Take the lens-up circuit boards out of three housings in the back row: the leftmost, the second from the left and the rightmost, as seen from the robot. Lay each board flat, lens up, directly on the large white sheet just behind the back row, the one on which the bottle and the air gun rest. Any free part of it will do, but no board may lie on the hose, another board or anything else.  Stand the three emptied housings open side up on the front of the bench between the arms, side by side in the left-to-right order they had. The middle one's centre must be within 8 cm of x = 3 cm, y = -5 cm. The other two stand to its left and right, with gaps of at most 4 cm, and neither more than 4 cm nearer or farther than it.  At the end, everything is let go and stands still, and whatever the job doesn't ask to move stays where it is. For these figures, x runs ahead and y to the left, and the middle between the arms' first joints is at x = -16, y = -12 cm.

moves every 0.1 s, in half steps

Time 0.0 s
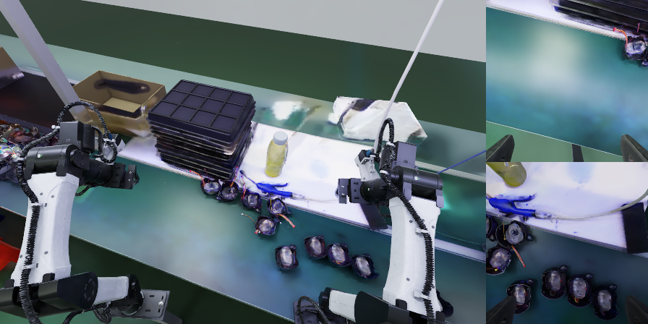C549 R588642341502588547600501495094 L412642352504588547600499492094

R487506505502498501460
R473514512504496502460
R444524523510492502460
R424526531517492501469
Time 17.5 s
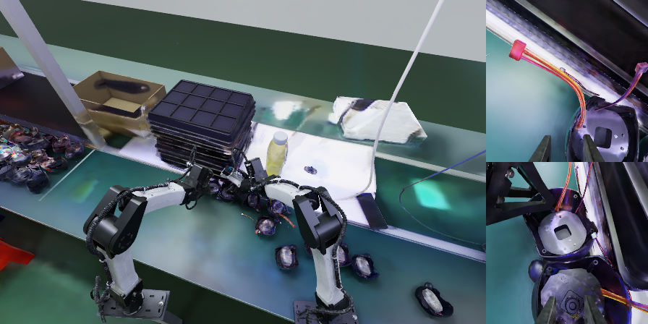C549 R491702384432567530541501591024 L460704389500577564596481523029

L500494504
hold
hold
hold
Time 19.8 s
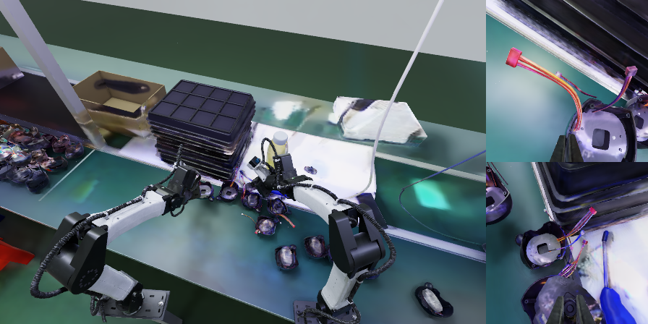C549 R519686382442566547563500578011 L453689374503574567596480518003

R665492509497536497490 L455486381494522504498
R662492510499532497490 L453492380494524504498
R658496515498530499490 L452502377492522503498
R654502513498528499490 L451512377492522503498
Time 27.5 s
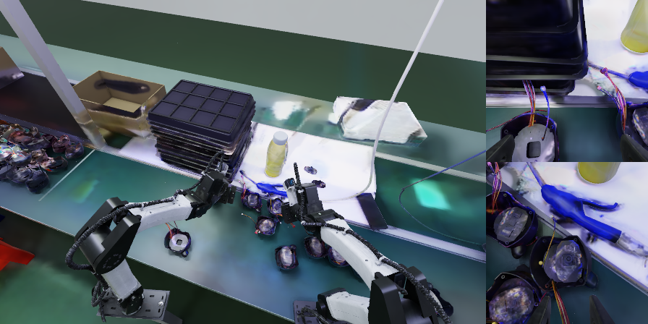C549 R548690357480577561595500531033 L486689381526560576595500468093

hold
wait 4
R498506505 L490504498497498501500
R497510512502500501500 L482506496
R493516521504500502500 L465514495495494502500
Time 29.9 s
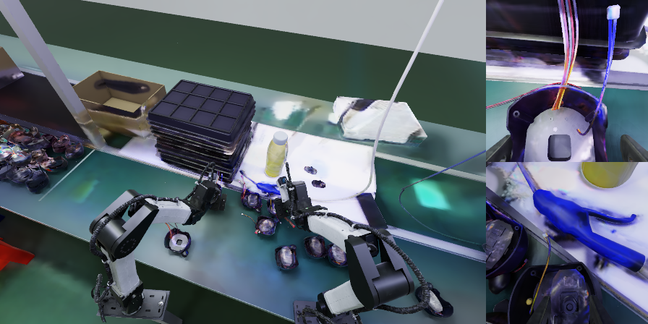C549 R544701368480575562595500531033 L475709383518565574597501475093

R502518496 L490508502
R503516493 L491508500
R503514493 L495506498
R502508495 L497506497
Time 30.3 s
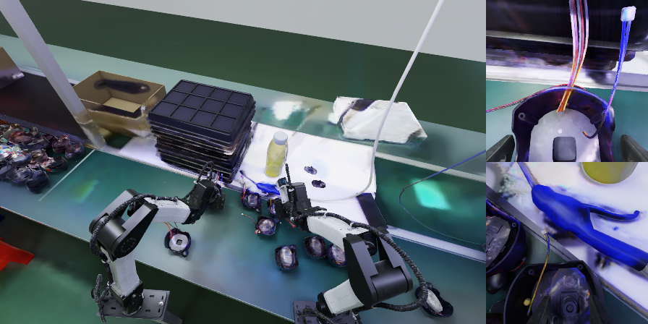C549 R545703368480576562595500531033 L474709383518565574597500476093

R502504496 L500506496
L497506497
L497504497
L497504497
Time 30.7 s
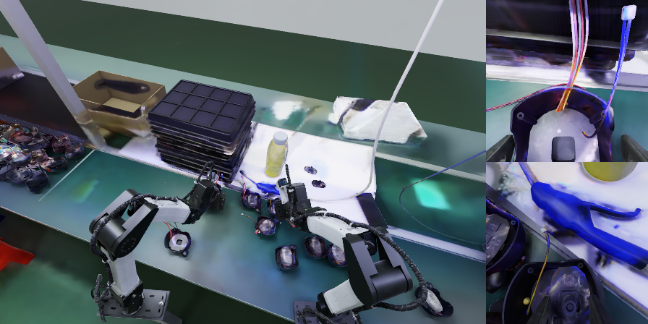C549 R545703367480576562595500531033 L474709383519565574597499476093

L497504497
L497504497
L497504497
L497504497
L499504497
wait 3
R500500500498500499467 L498500499500500500471
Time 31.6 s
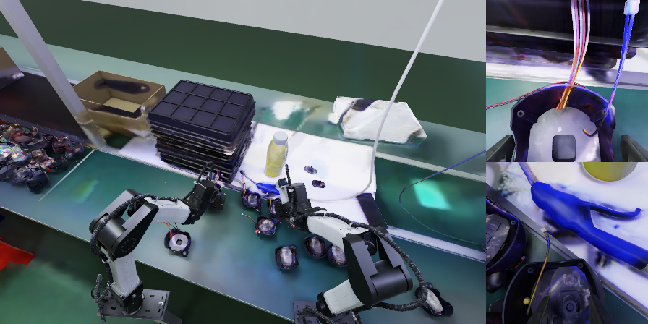C549 R545703367480576562595500531024 L474709383518565573597499476087

R500500500498500499467 L500500500500500500471
R500500500498500499487 L500500500500500500484
R500500500498500499491 L500500500500500500489
R500500500498500499491 L500500500500500500489
R500500500498500499491 L500500500500500500489
R495492498 L499492493
R487484494 L498484486
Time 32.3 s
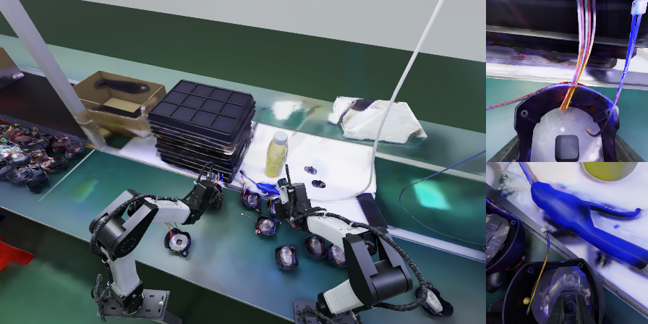C549 R544703367480576561595500531011 L474709383518565574597499476077

R487460494 L493464473500492500490
R487436494498504499491 L488444464500486500490
R510410518502508501491 L484426438499474502490
R529392542504510500491 L484410420502466501490
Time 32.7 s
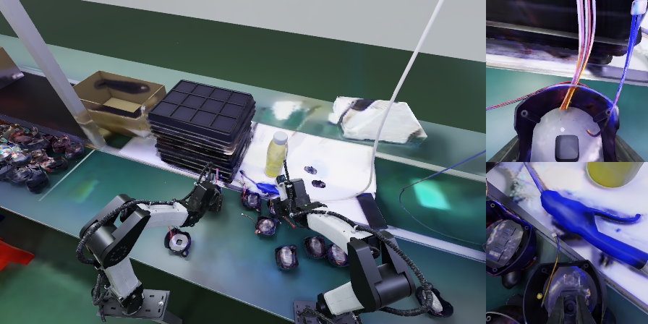C549 R543696368480577560595501531011 L474704377515565574598498482077

R565410574504514500491 L479422387502456501490
R595436591501516498491 L469442361498448504490
R611478603497512497491 L460464341495440506490
R609508604493508497491 L450474335495434506490
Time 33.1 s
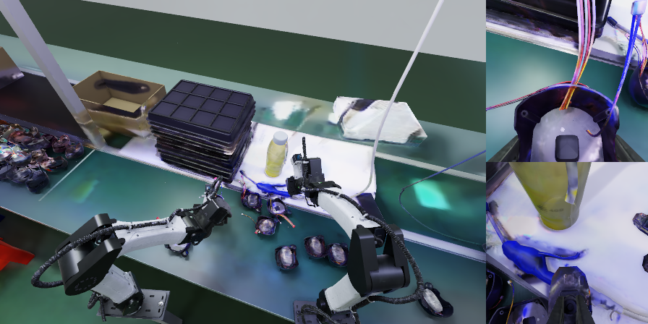C549 R559686385488575565598500518011 L478696355505567574600495498077

R598528604493504497491 L444484338499430508490
R589532604496502498491 L445478350504428506490
R563552584501498498491 L448504391508436506490
R543570561503498499491 L445540427508446510490
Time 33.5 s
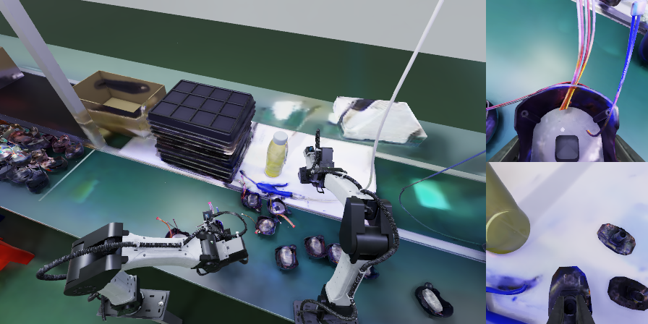C549 R574695399492579561599501512011 L479700332488571570597493524077

R518574537504494500491 L439554466509462515490
R505562533509494500491 L452548489512476512490
R499542526512494499491 L463530499512488512490
R500534520512494499491 L475520502512496512490
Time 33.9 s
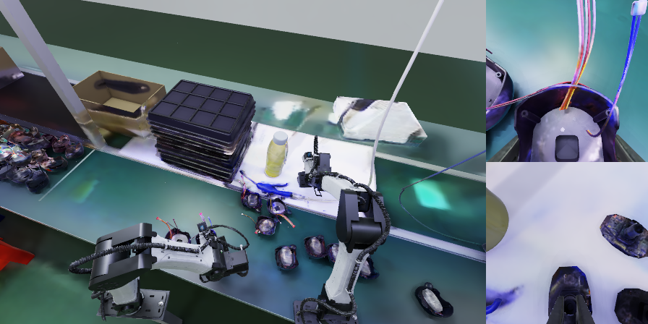C549 R575705402492579560599501513011 L474709329477569568593495537077

R500520515510496498491 L484506502509500509490
R499512513509496500491 L483504499505500509490
R500506511507496499491 L480504500502500510490
R500506509507496499491 L483504499502500510490
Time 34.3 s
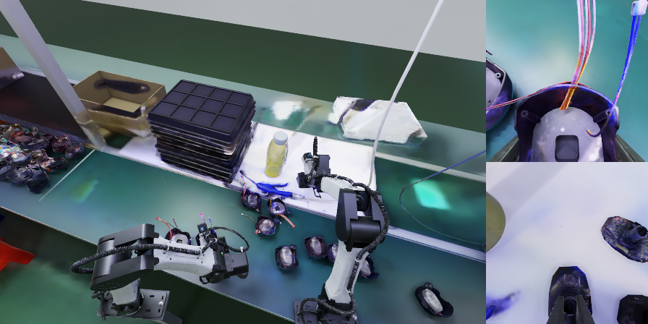C549 R575706403492578562599500513011 L474709329477567570593494536077

R499508506504496500491 L483504499502500510490
R499508506504496500491 L483504499502500510490
R500508504 L483504499502500510490
R501506503 L483504499502500510490
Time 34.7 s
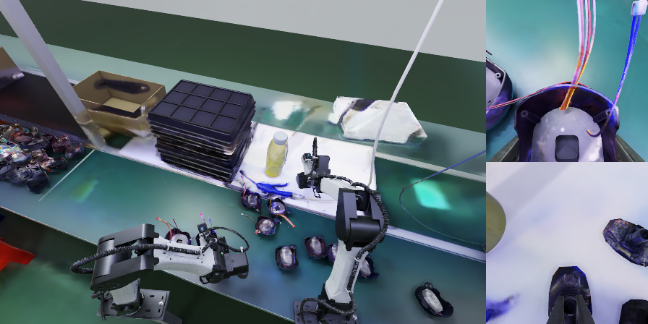C549 R575707403491577563599500514011 L474709329477567570593494536077

L483504499502500510490
L483504499502500510490
L483504499502500510490
L481504498502498510490
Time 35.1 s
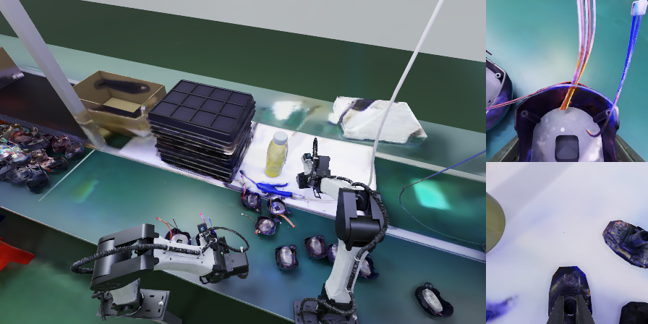C549 R575707404491577564599500515011 L474709329477567570593494536077

L481504498502498510490
R501500498498500499524 L481504498502500510519
R501498498498500499524 L483502499500500509519
R501482494500500500519 L485488495500500511514
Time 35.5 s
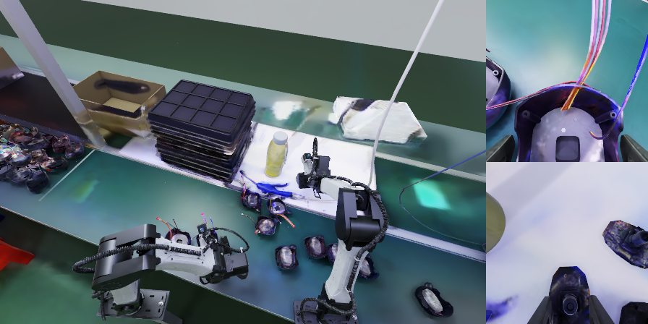C549 R575707404491577564599500515033 L474710329477567570593493537093

R500468489 L486468492500500511500
R483446466498498499500 L487436485500500509500
R466424445497496497500 L489406482500502509500
R436406409495490491500 L466378493495520506500
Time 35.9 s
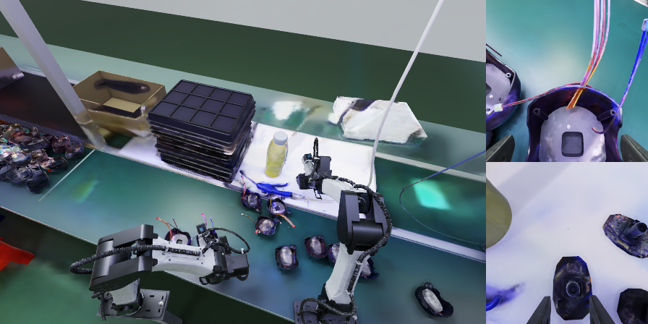C549 R574703400490577563599500516033 L473705328476567570593494537093

R410398389496484485500 L433362507490536507500
R394416366493480481500 L387372526483552512500
R395438354488480477500 L357398540481564522500
R406462350485484476500 L357426545480572528500
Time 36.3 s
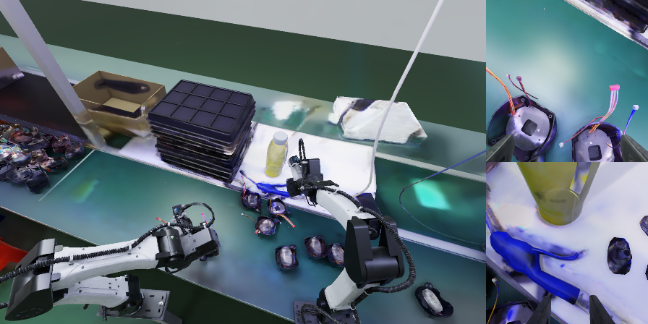C549 R555690382485577562595494530033 L455686333490571569596490524093

R413472348486486474500 L382438543479582526500
R427482361487490476500 L410446538481584522500
R442486375488496477500 L428450533483586519500
R469490405491502481500 L457454522488580512500
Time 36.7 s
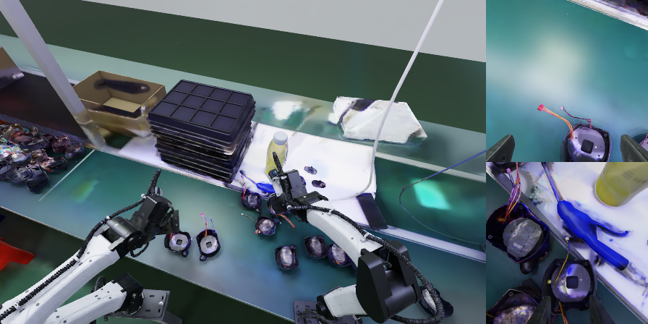C549 R538686363485581557589487543033 L434681340496580560600499507093

R485494423492506483500 L488448517496576505500
R508494449495510487500 L521448507502564501500
R518492466496510489500 L527458499504548500500
R523492478497510492500 L527468495504532500500
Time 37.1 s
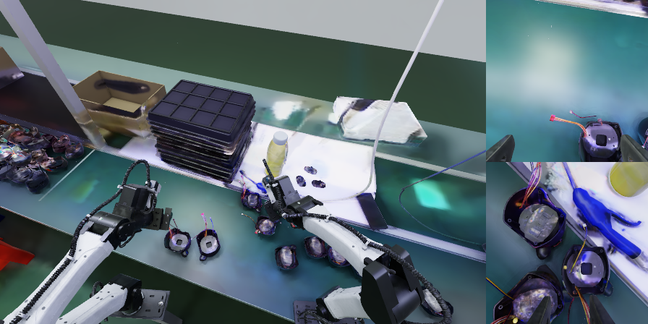C549 R535687357488583554588484544033 L432679342508582557599501485093

R520490480499508493500 L520470494505522498500
R518488484501508494500 L514468498507516499500
R516488483500508496500 L512468499508512497500
R513490486500506496500 L509470500508510497500
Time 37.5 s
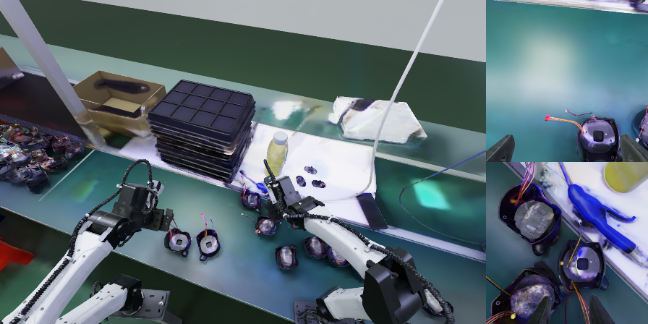C549 R537686356490583555589483542033 L434677342512582556598500479093

R508494488 L505478498505506498500
R505500494 L503486499
L500494500
hold
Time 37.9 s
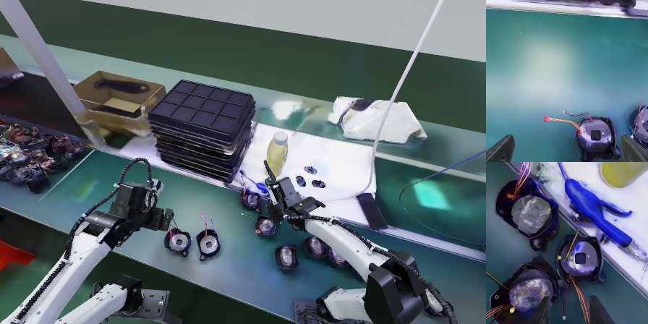C549 R538686355493584554589482541033 L434675342514581557597500476093

hold
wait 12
R495506506504500502495
R492512514504500502495
R486524522506500505500
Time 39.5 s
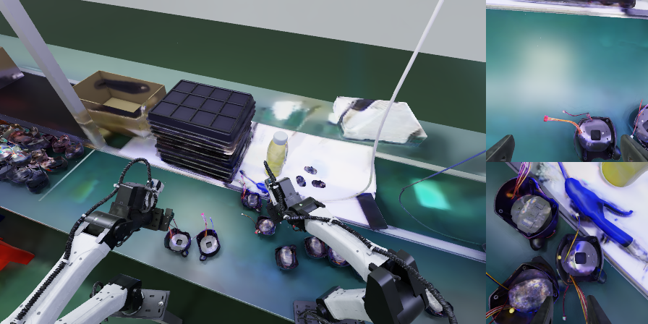C549 R538686355492583555589482541029 L434675342514581557597500476093

R480534530508500506500
R476552539510500507500
R473562545510500507500
R474564543506500505500
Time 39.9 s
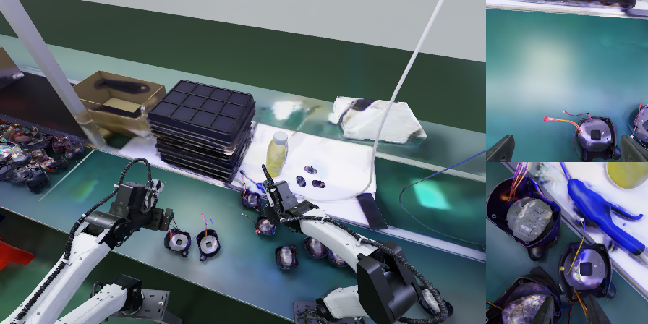C549 R536694358491582557590482540029 L434675342514581557597500476093

R475558541504500502500
R478550534500500500500
R485546524496500498500
R488536517
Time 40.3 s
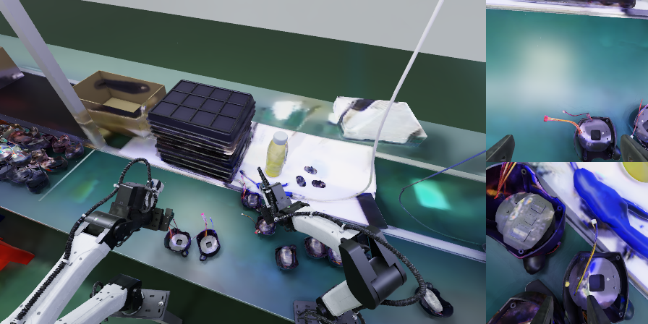C549 R534701361492583555589482541029 L434675342514581557597500476094

R489528515498500499500
R489518515
R490514513
R490510513
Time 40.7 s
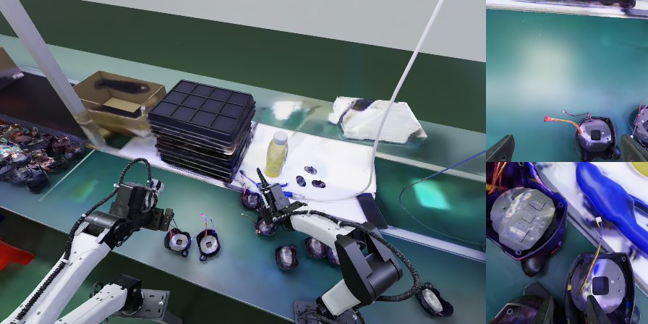C549 R534703361493584554589481541029 L434675342514581557597500476094

R490508513
R490508513
R490508513
R491504511
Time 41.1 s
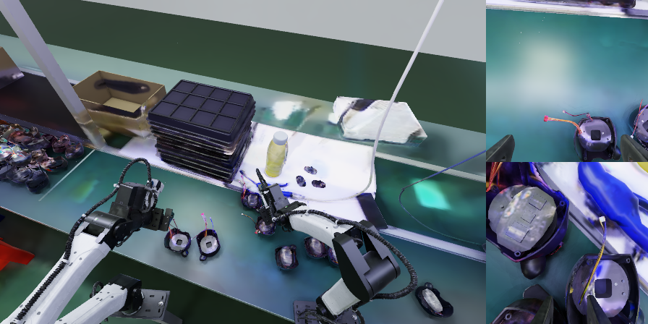C549 R534705361493584553589481541029 L434675342514581557597500476094

R493498510
R493492510
R496492509
R498496504
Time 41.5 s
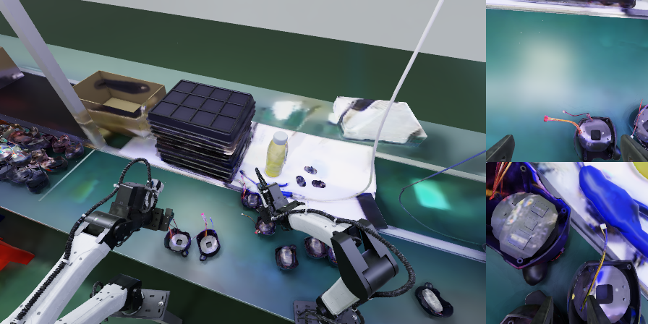C549 R533704363492583554589482541029 L434675342514581557597500476094

hold
hold
hold
R503502499500500500472
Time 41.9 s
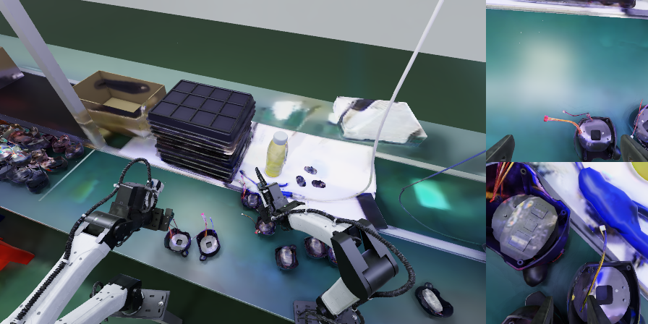C549 R533704363492583555589482541020 L434675342514581557597500476094

R503502499500500500472
R501502498500500500489
R502504496
R502504496
R502504496
R500494491
R496488485
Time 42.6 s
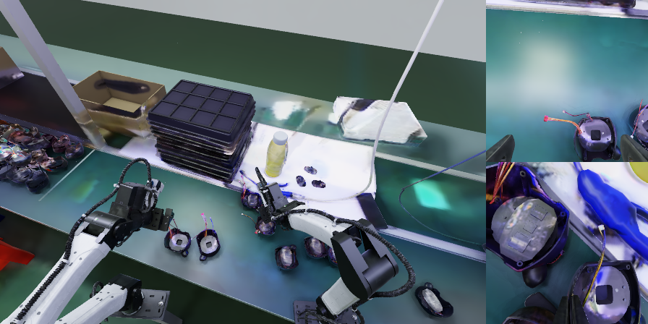C549 R532704363492583555590482541004 L434675342514581557597500476094

R492468474498496499497
R490448465498494499497
R489420451498490499497
R485396445500488500497
